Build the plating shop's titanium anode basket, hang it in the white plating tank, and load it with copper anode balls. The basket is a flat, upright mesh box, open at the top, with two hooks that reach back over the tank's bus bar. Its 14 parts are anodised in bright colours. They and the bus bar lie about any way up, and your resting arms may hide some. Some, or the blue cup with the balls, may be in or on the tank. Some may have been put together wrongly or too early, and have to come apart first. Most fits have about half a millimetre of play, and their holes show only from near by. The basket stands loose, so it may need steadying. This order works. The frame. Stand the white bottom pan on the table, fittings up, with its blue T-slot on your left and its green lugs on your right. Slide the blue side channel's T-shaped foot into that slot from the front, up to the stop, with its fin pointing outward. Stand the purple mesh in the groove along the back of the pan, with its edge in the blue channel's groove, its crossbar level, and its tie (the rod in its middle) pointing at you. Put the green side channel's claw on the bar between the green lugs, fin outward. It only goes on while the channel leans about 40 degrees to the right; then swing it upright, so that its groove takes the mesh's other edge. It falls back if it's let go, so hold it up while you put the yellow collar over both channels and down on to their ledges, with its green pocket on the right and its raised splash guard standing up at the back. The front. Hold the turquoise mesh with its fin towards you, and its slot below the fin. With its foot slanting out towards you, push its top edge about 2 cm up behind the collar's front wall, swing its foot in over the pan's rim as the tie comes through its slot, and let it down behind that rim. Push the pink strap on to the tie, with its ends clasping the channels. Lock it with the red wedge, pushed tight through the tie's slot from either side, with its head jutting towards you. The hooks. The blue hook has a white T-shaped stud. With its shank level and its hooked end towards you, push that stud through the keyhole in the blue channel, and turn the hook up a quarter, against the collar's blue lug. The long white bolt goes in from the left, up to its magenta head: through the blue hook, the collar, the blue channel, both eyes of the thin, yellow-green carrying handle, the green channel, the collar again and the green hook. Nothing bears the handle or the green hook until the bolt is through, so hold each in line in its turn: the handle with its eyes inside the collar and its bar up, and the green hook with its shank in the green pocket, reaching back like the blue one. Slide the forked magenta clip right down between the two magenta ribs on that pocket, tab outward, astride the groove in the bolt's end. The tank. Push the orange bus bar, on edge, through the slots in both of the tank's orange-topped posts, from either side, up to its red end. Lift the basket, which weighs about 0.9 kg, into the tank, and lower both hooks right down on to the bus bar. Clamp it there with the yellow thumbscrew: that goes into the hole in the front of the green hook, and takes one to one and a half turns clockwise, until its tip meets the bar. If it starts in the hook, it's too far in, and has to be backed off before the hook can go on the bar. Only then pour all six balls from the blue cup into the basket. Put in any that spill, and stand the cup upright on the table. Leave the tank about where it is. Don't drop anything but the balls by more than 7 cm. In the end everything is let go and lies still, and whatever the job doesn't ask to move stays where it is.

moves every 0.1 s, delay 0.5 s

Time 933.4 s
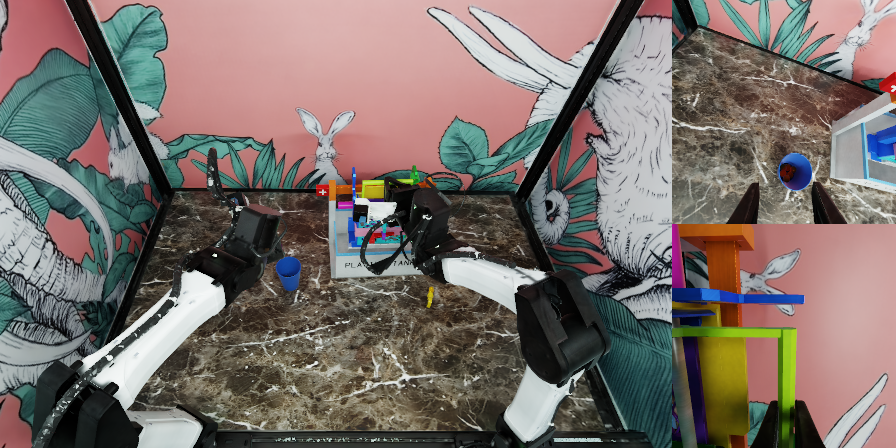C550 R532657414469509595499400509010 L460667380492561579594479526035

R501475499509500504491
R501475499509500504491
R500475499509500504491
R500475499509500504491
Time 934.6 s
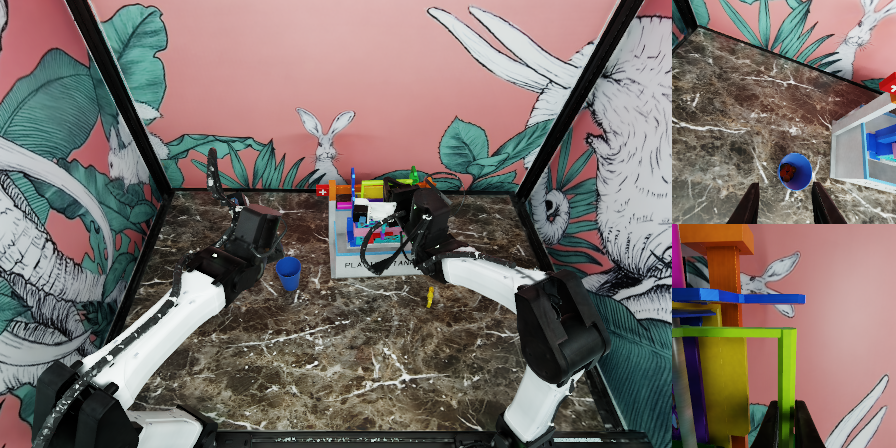C550 R531657414468509594499400509010 L460667380492561579594479526035

R500477500508500504491
R500478500508500504491
R501479500508501504491
R500480500508500504491
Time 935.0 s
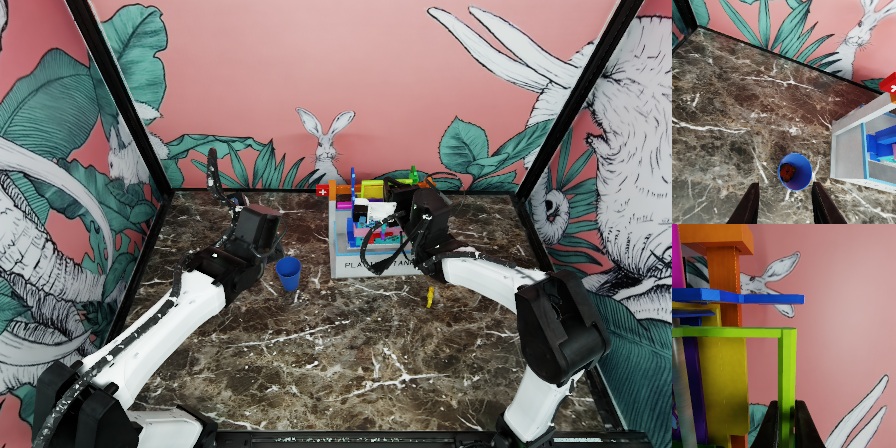C550 R531657413468509594499400509010 L460667380492561579594479526035

R500480501508500504491
R501481501508501504491
R500481500508500504491
R500480501508500504491
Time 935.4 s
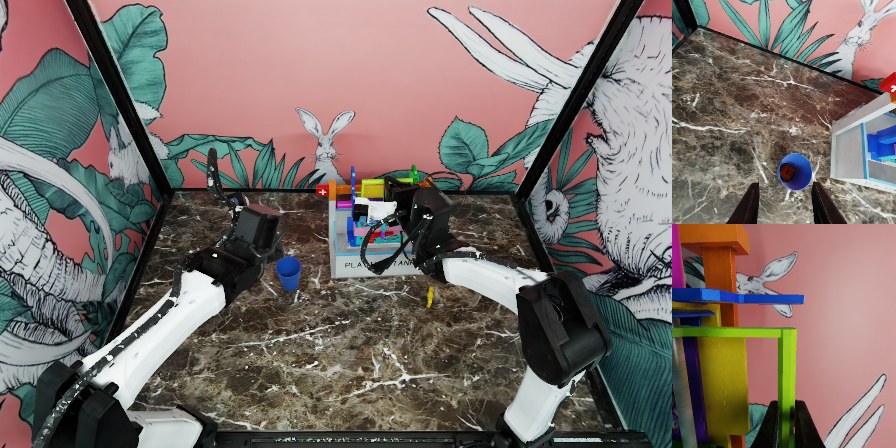C550 R532656413468508594500400509010 L460667380492561579594479526035

R501481501508501504491
R500481500508500504491
R500480501508500504491
R501480501508501504491
R500480500508500504491
R500481500508500504491
R501481501508500504491
R500481500508500504491
R500481500508500504491
R499481500508500504491
R500481500508500504491
R500483501508500504491
R500485502508500504491
R499487502508500504491
R498490503508500504491
R498490503508500504491
R498491503507500504491
R498493503506500503491
R499494503506500503491
R499495503506500503491
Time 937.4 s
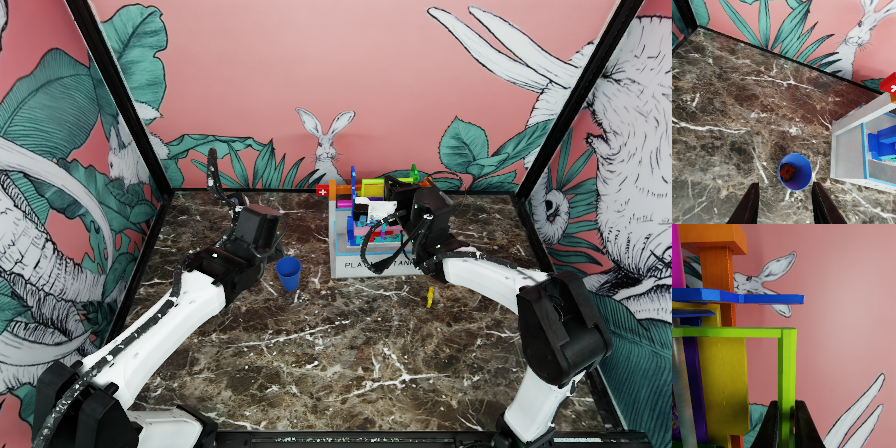C550 R532655413468508595500400508010 L460667380492561579594479526035

R499494503506500503491
R498494502506500503491
R498494502506500503491
R499493502506500503491
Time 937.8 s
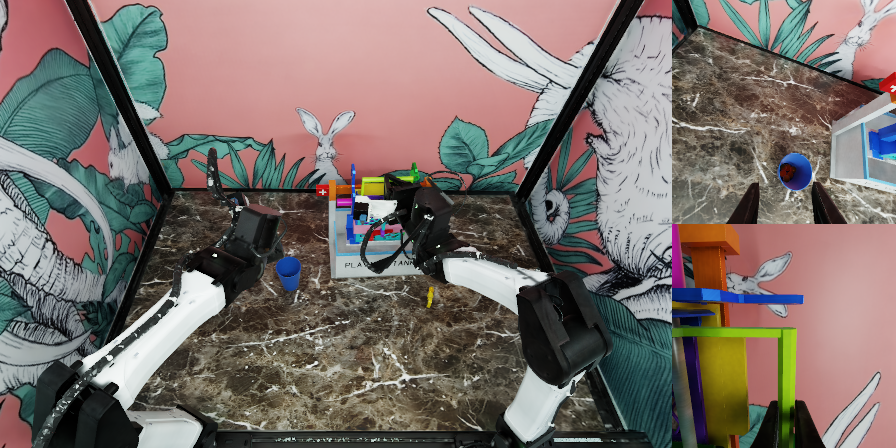C550 R532654413468506595501400507010 L460667380492561579594479526035

R500491502506500503491
R500487501507500503491
R500483499508500504491
R500481499508500504491
R501481499508500504491
R501481499508500504491
R500481499508500504491
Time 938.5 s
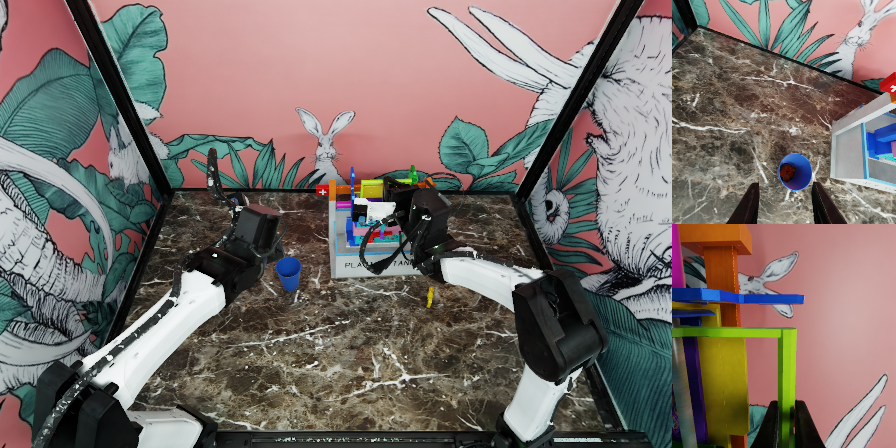C550 R531657414468508594500400508010 L460667380492561579594479526035

R500481499508500504491
R501481499508500504491
R501481499508500504491
R501481499508500504491
R500481499508500504491
R500481499508500504491
R500480499508500504491
R501479500508500504491
R501479500508500504491
R500479500509500504491
R499482499509500504491
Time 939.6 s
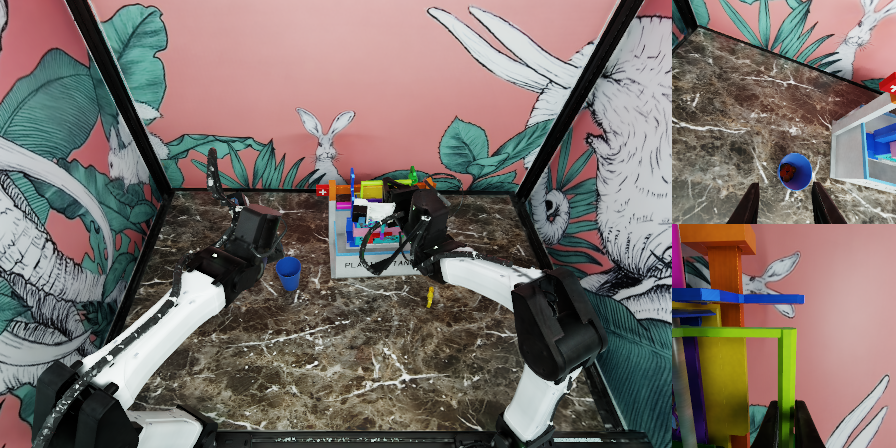C550 R531658414468508594500400509010 L460667380492561579594479526035

R500485499508500504491
R500485500508500504491
R500487500508500504491
R500487501509500504491
R500488501509500504491
R499489501509500504491
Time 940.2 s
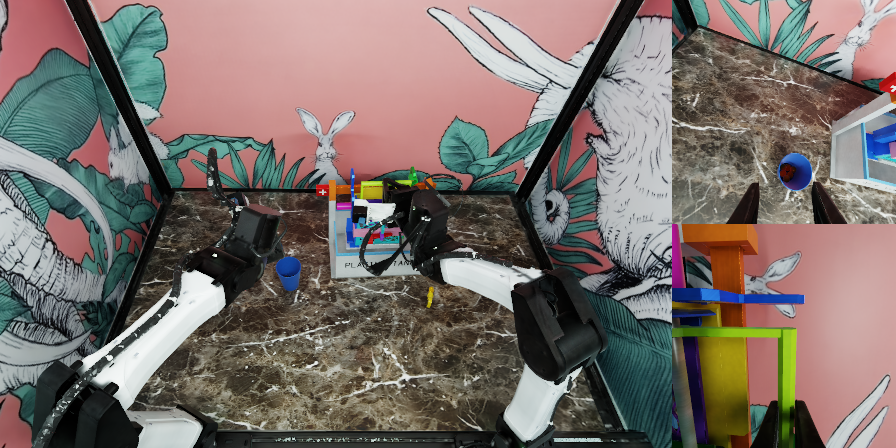C550 R531658414468508594500400509010 L460667380492561579594479526035

R499490500508500504491
R499492500508500504491
R499494500508500504491
R499495500508500504491
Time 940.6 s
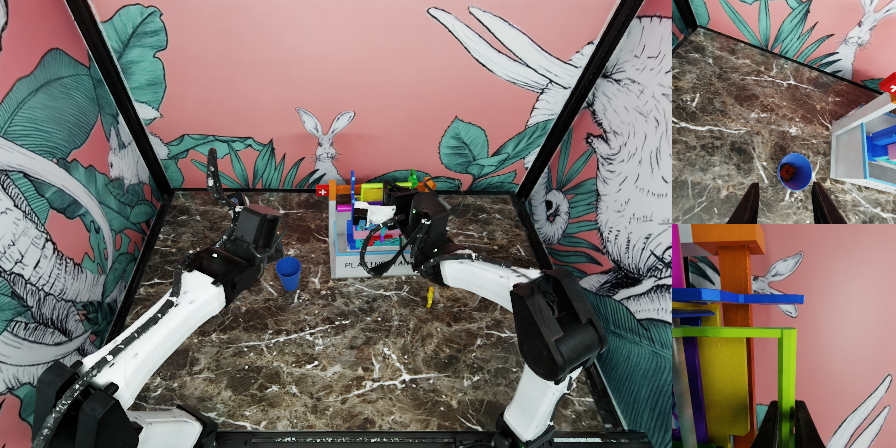C550 R531660413468508594500400509010 L460667380492561579594479526035

R499496501507500504491
R498497501507500503491
R498500501506500503491
R498502500505500503491
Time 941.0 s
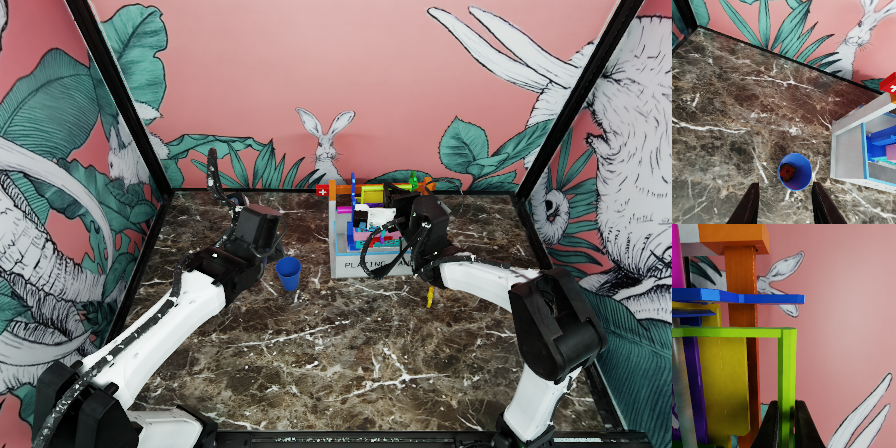C550 R532661413468508595500400508010 L460667380492561579594479526035

R498503500505500502491
R498505500504500502491
R498508500503500502491
R498509500503500501491
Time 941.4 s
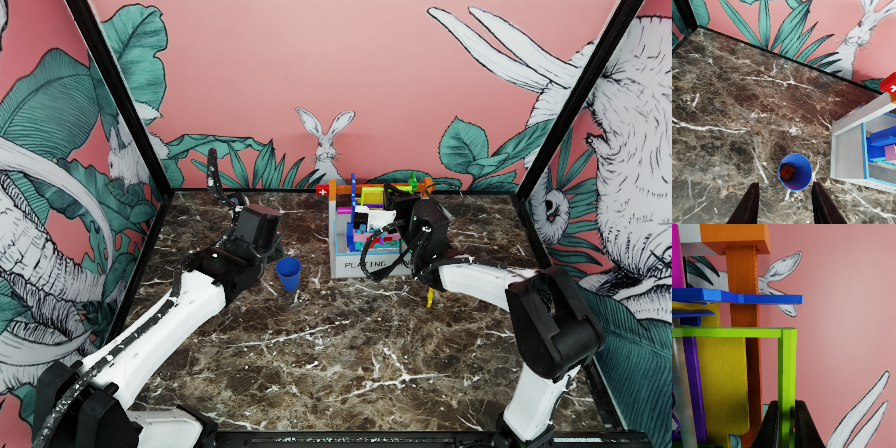C550 R532662413468505595501400506010 L460667380492561579594479526035

R498508500
R498508501
R498508501
R498508500
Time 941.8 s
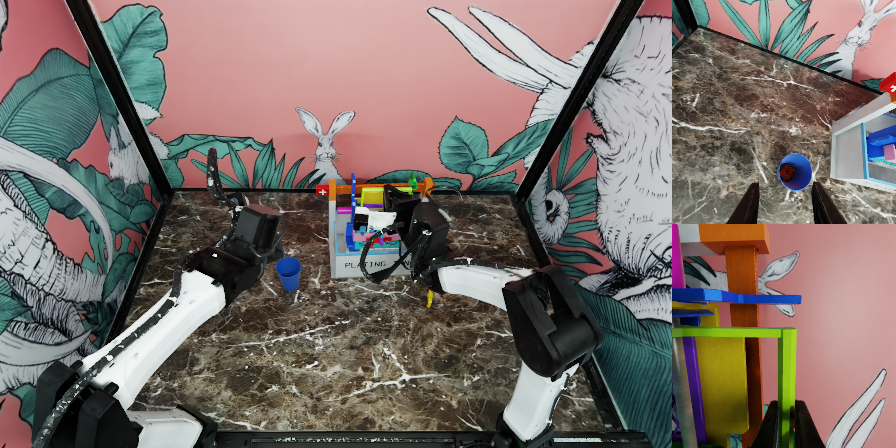C550 R532662412468503595502400504010 L460667380492561579594479526035

R498508500
R498508500
R498504501
R497495500503500502491
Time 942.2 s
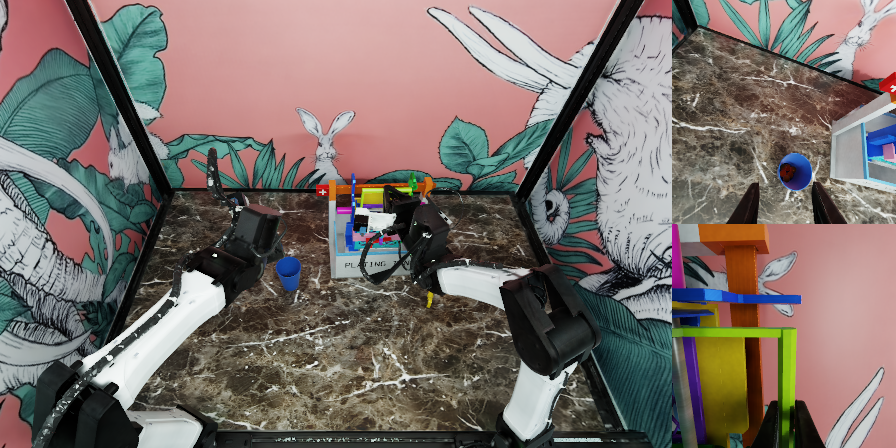C550 R532662412468501595503400502010 L460667380492561579594479526035

R498489499505500503491
R498486499505500503491
R498486499505500503491
R499490499505500503491
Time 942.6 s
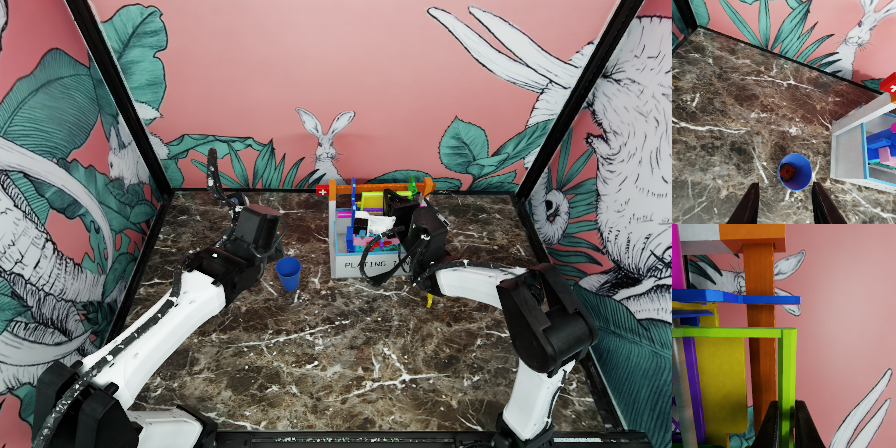C550 R532666413469504595501400505010 L460667380492561579594479526035

R499493499505500503491
R499497499505500503491
R499500500505500503491
R500501502500500501491
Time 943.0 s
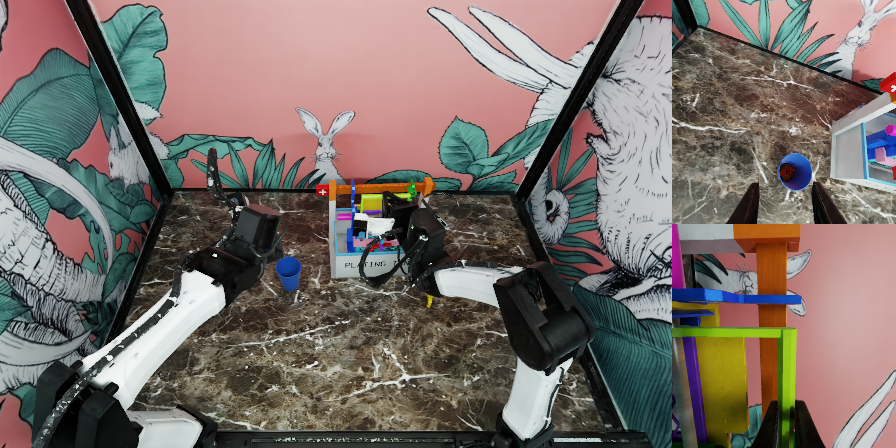C550 R532668413469505595501400505010 L460667380492561579594479526035

R501501504494500500491
R501501506489500499491
R501502508485500498491
R502502508484500499491
R503501506484499500491
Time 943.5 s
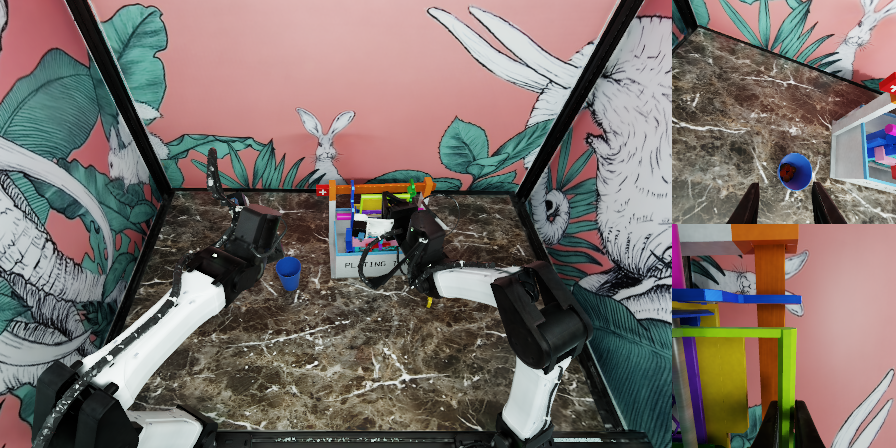C550 R532668413469503595502400504010 L460667380492561579594479526035

R503500504485499500491
R504501504485499500491
R504500502488499500491
R504500500491500500491
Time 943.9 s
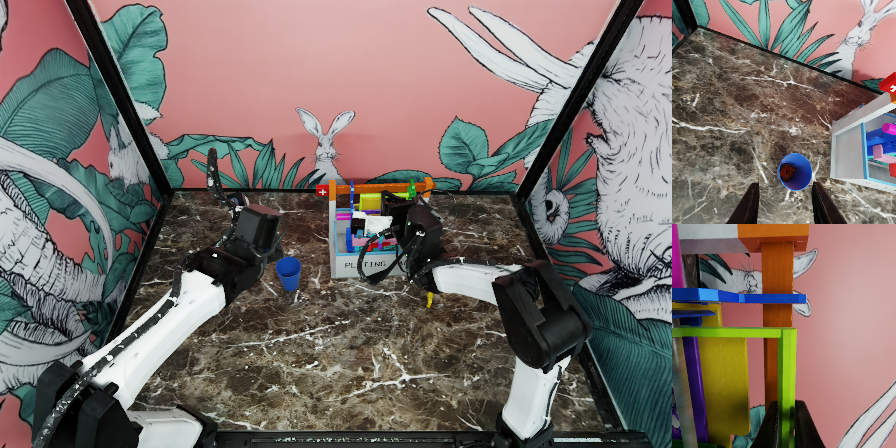C550 R531669415470510595500401510010 L460667380492561579594479526035

R504499499493500500524
R505499498494500500524
R505500498495500500519
R505509498493500498500
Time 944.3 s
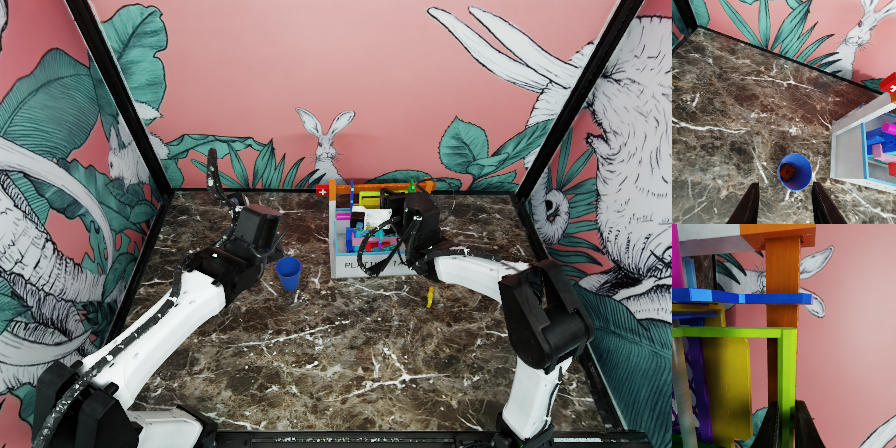C550 R531669417469520593499402521010 L460667380492561579594479526035

R504509498494499498500
R502510498494499497500
R502510498495499497500
R502509499496500498500
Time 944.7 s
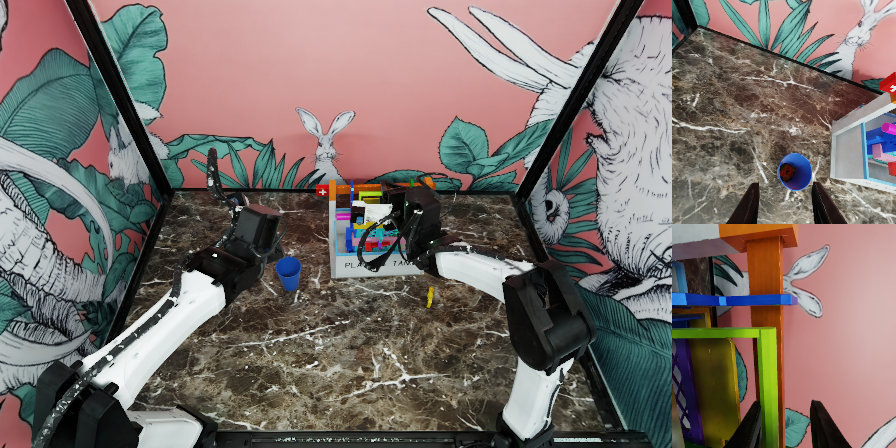C550 R531666417469520593502402522033 L460667380492561579594479526035

R502509499497500498500
R502509500497501498500
R502509500498501498500
R502508500
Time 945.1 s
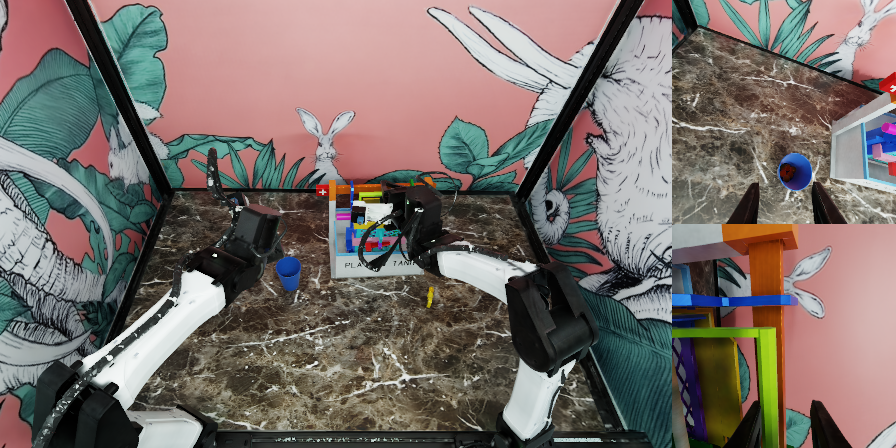C550 R531666417468523592501403524033 L460667380492561579594479526035

R502508500
R501508500
R501508500
R501508500
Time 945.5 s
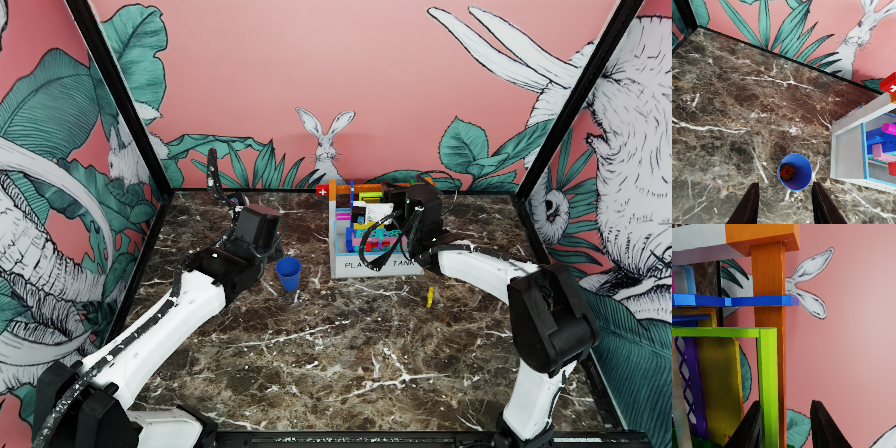C550 R531666416468524592501403525033 L460667380492561579594479526035

R501508500
R501508500
R501507500
R501507499
R501507499
R501507499
R501507499
R500507499
R500507499
R500507499
R500506499
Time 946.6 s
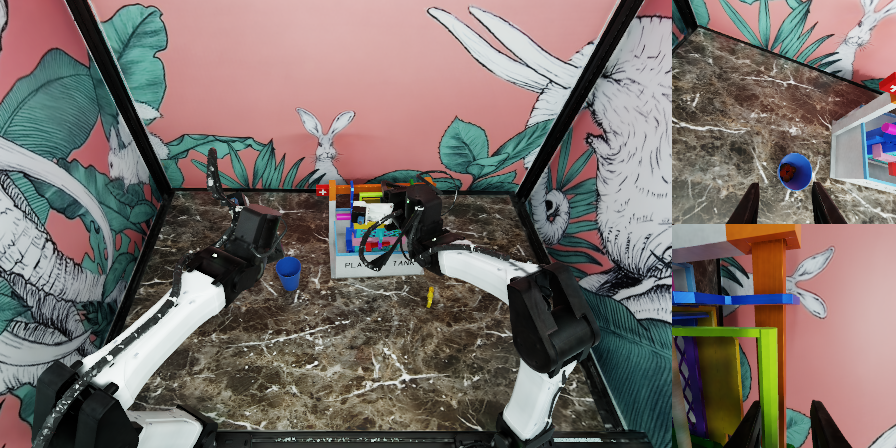C550 R531666417468524592500403525033 L460667380492561579594479526035

R500505499
R500504500
R499503500
R499502500
R499502500
R503499490
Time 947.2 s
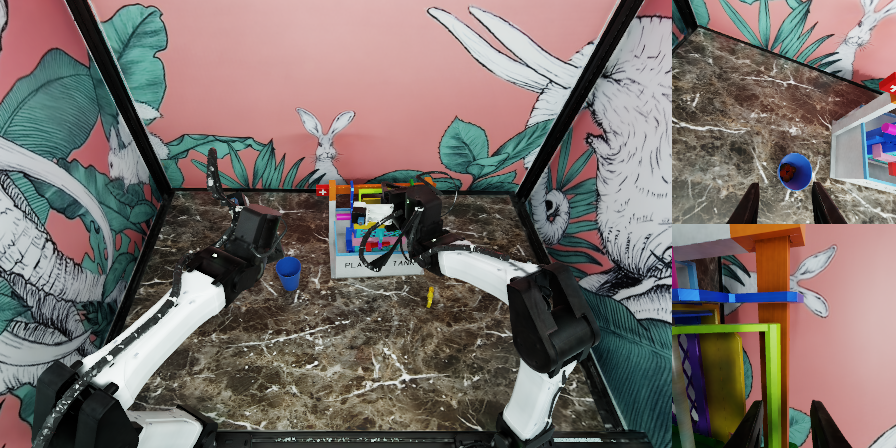C550 R531667416469524592500403526033 L460667380492561579594479526035

R506496479498500501500
R508499470495503507500
R507494467494507514500
R505498473493511519500
R501507477490513521500
R501515481489515522500
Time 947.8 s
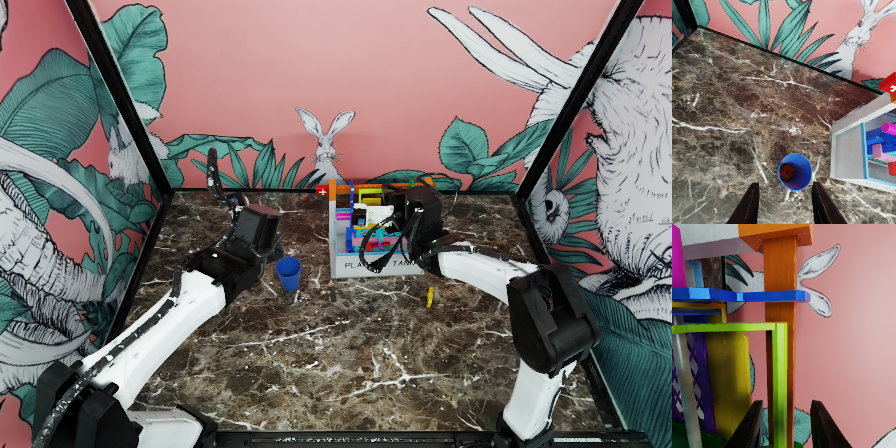C550 R532669415469527591499404528033 L460667380492561579594479526035

R503518481488516522500
R505516480489517523500
R506512480491518523500
R507510480492518523500
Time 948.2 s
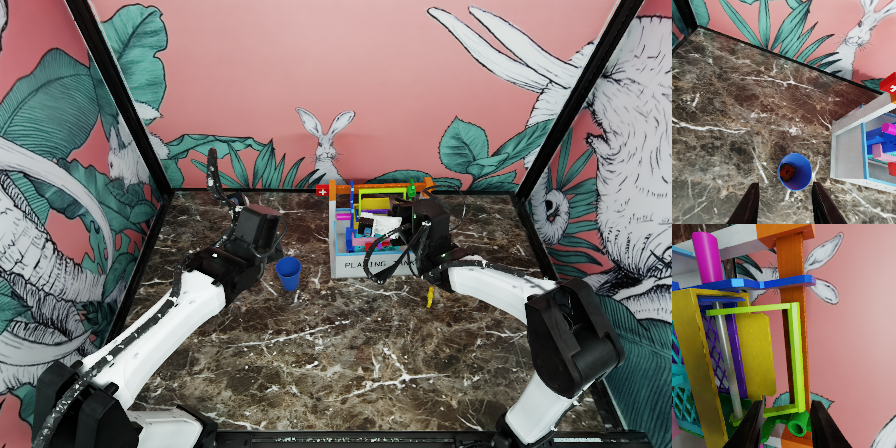C550 R535670406472529592511406533033 L460667380492561579594479526035

R507510480493519523500
R508512479493519523500
R509512479494520523500
R510514478495521523500
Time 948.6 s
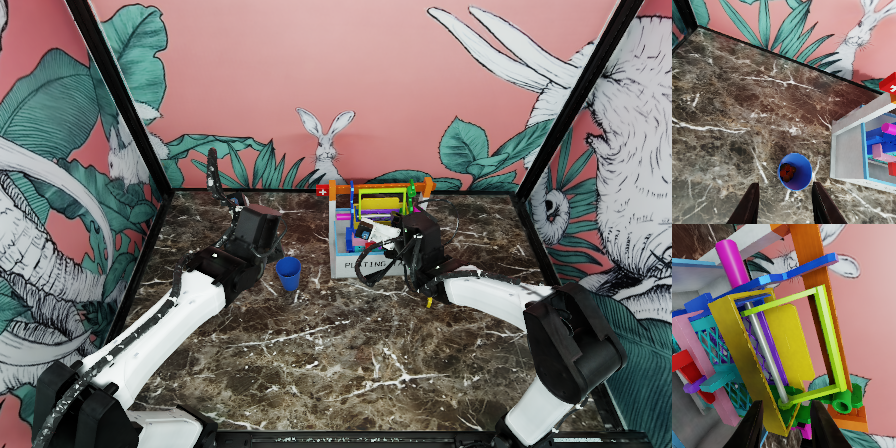C550 R536677401480536591532415541033 L460667380492561579594479526035

R511514479496521523500
R511520478497521523500
R512524479498522522500
R512529478500522522500
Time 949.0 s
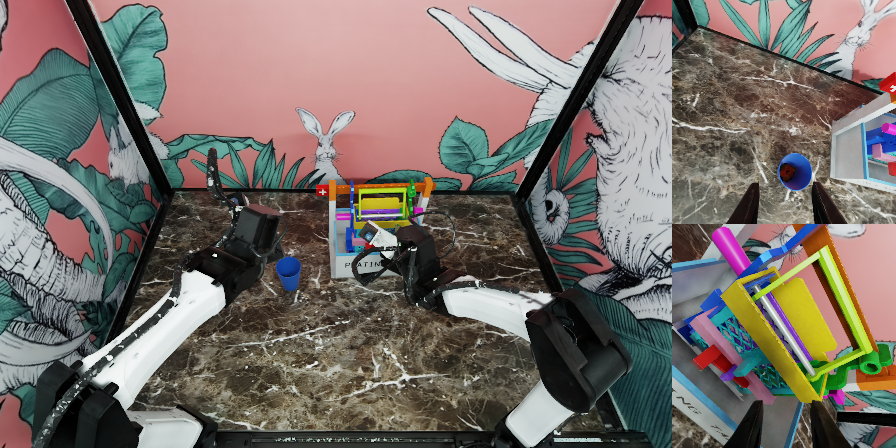C550 R537682394488540591555426540033 L460667380492561579594479526035

R512529480502522523500
R509520487503517518500
R510521487504518517500
R511523485505519518500
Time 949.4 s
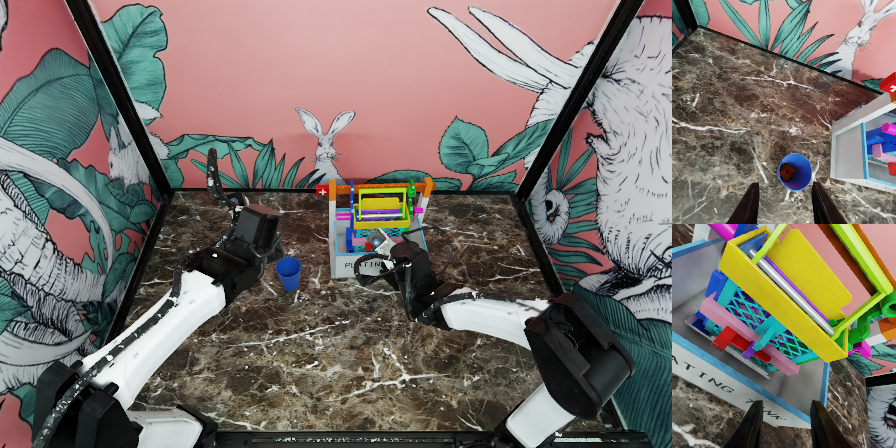C550 R540690387497544590574441531033 L460667380492561579594479526035

R508519487504515515500
R512522484504516515500
R514521482506518517500
R511516485506515514500
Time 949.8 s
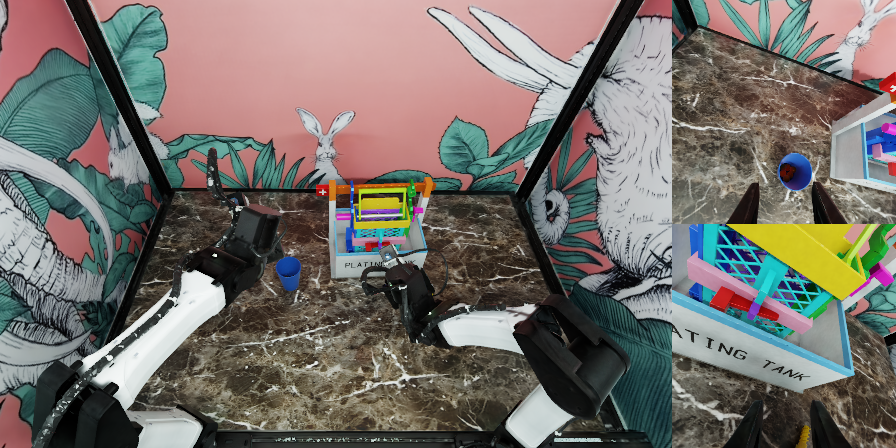C550 R544699380506545589587454518033 L460667380492561579594479526035

R514518483506515514500
R516515483508516515500
R513512486507513512500
R513511486507513511500
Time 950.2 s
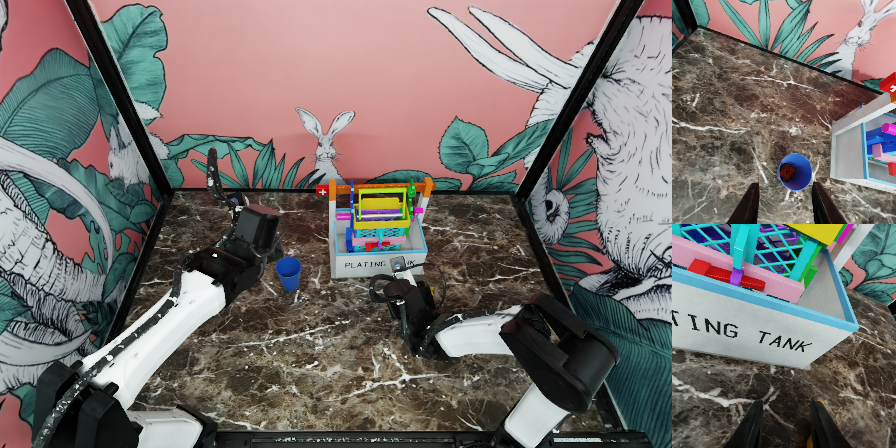C550 R548706375512545589594466504033 L460667380492561579594479526035

R512507488507512510500
R513508487507512510500
R510507490505509506500
R509505491505508505500
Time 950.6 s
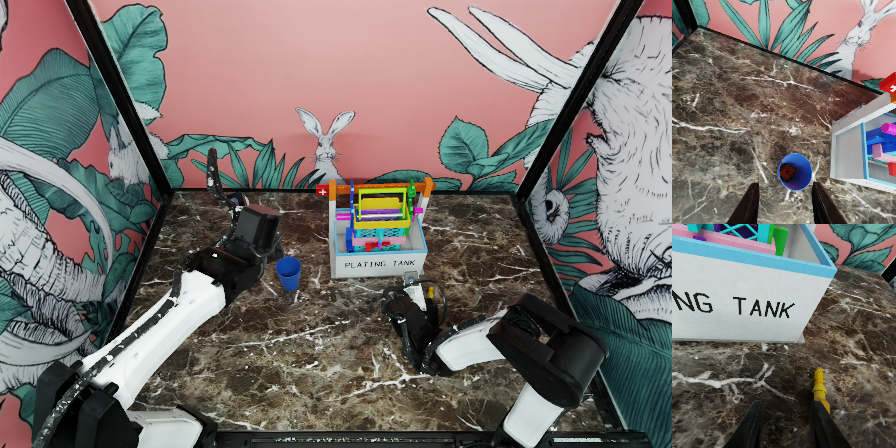C550 R552713369518543588597478490033 L460667380492561579594479526035

R509504492505507505500
R509504491504507504500
R509505491504507503500
R508504492504506503500
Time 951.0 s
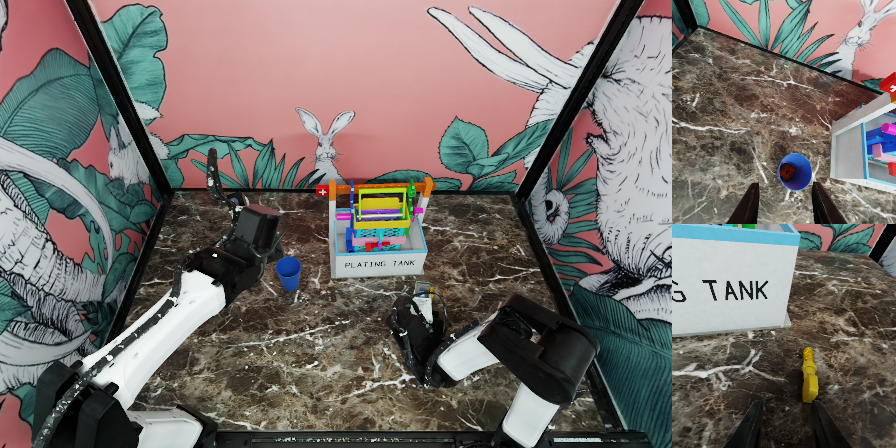C550 R555716365523541588597488481033 L460667380492561579594479526035

R509505492503506502500
R510505492503506502500
R507504494503505501500
R505504495502504499500
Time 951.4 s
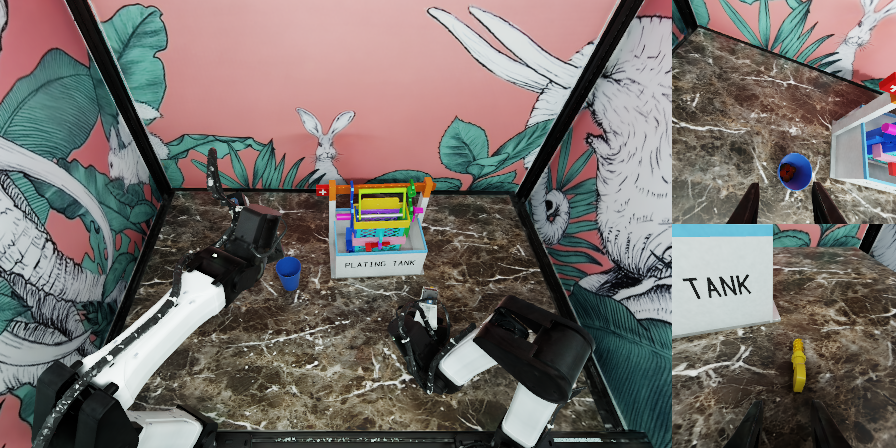C550 R557717362525540588597495475033 L460667380492561579594479526035

R504503497501503498500
R503501497501502498500
R503501497501502498500
R503501497501502498500
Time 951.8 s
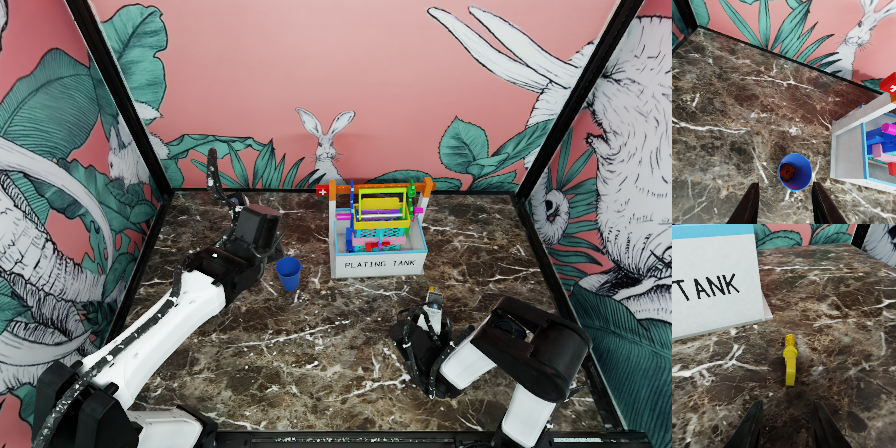C550 R559718361527539588596500471033 L460667380492561579594479526035

R503502498
R503502498
R502501499
hold
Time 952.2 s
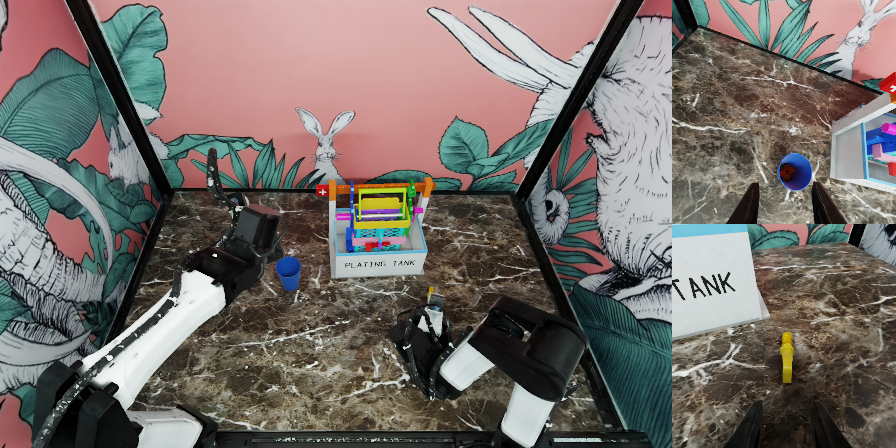C550 R559718360527538588595501470033 L460667380492561579594479526035

hold
hold
R502503509499500500500
R504504516498500501500
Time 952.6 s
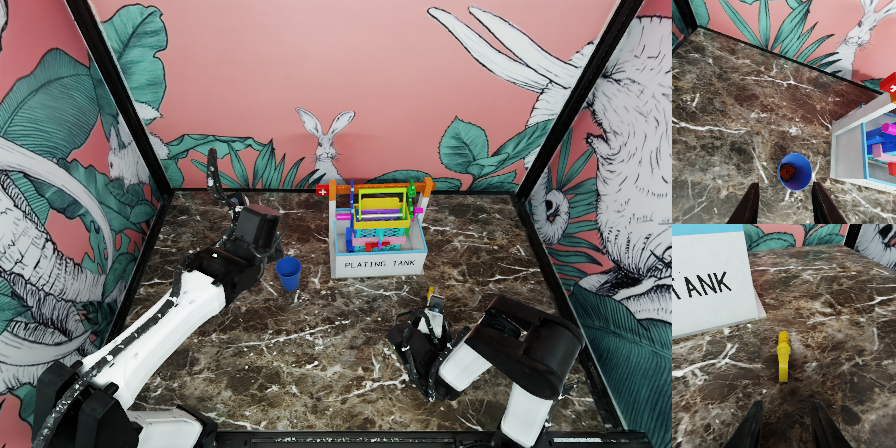C550 R560718360529537588595500469033 L460666380492561579594479526035

R504505519497499501500
R500504521498498502500
R494503520499496503500
R493504518499496502500
R493501514500496502500
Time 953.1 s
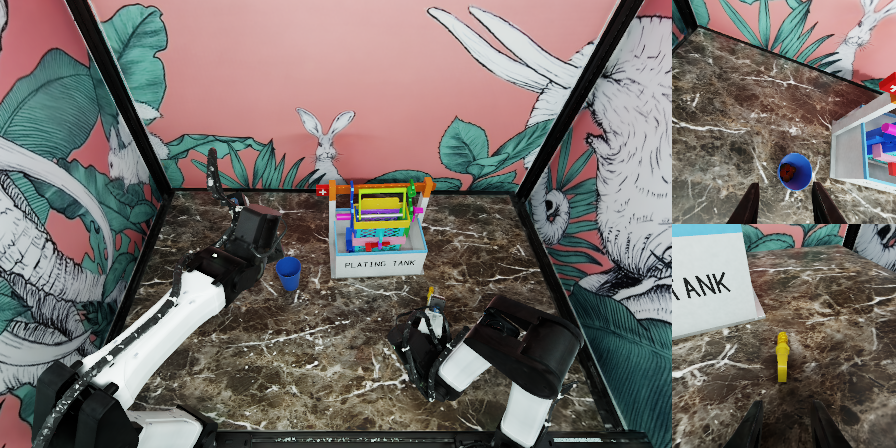C550 R561719360530537588595499468033 L460666380492561579594479526035

R493500513500496502500
R494500513500496503500
R495502515500497502500
R496502516500497502500
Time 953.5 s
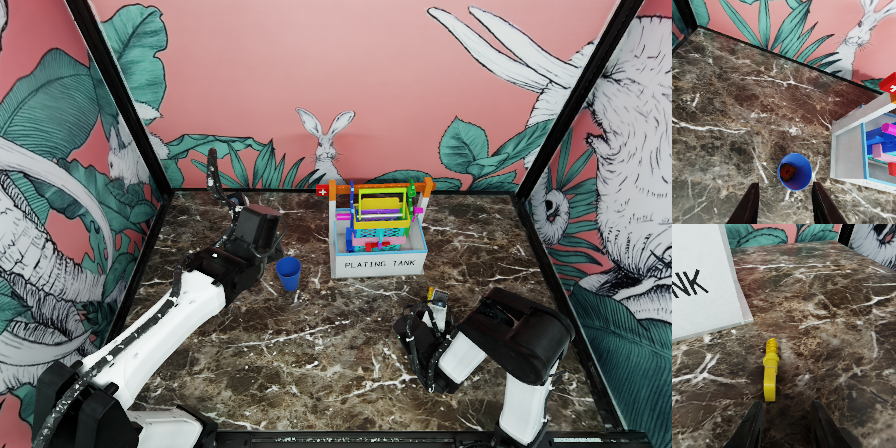C550 R564721364533538586594498466033 L460666380492561579594479526035

R494501514500496502500
R494499511500496503500
R493498508500496502500
R493498507500497502500
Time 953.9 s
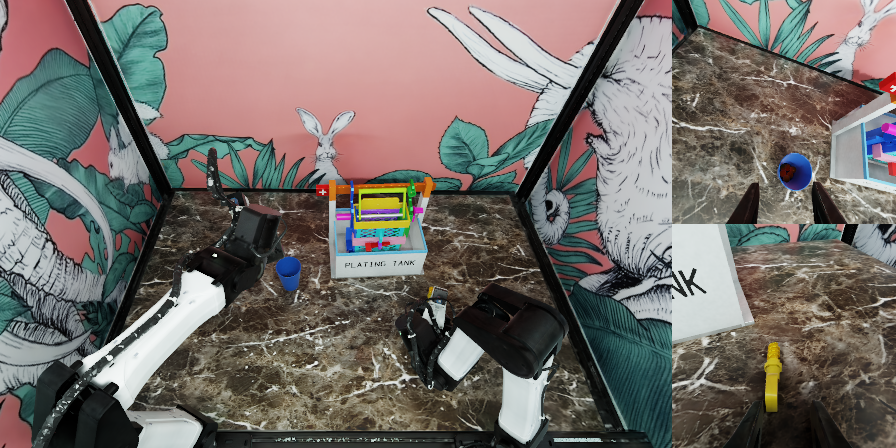C550 R564722366532538587594498466033 L460666380492561579594479526035

R493499507500497502500
R493499507500497502500
R495499506
R497499503
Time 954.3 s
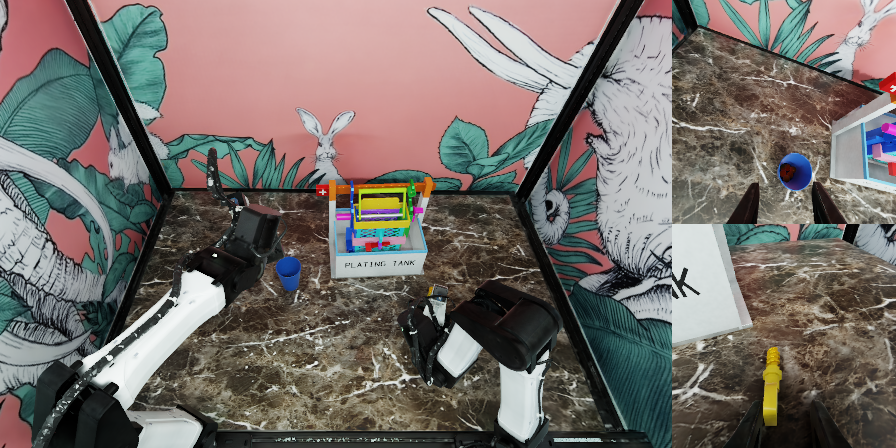C550 R565723368532539587594498466033 L460666380492561579594479526035

R498500501
hold
hold
hold
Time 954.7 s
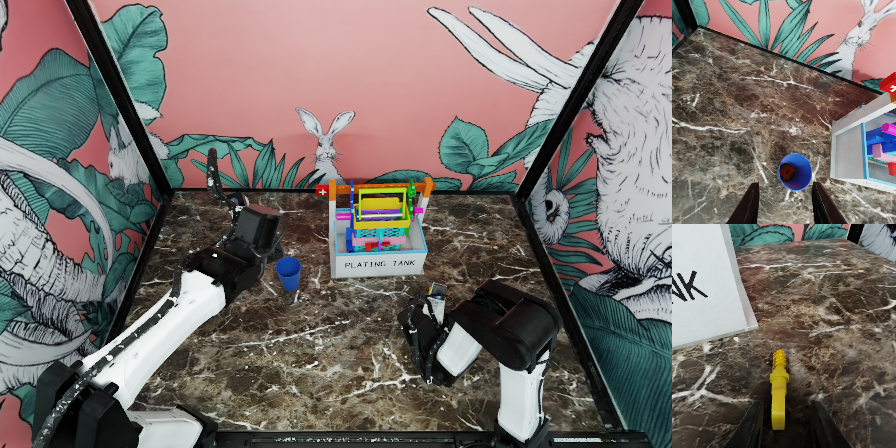C550 R564722369530539587595499468033 L460666380492561579594479526035

hold
hold
R500499500
R500499500500500500467
